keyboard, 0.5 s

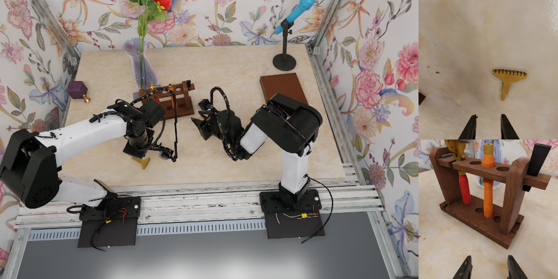R -55 750 501, -70 28 66, 68 0 73, 35. L -249 755 371, -17 97 14, -33 8 -94, 27. Camera 829, -1 88 47, 100 1 0

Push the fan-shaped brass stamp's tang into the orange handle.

L> a3 f12 s2 k1 e1 j1
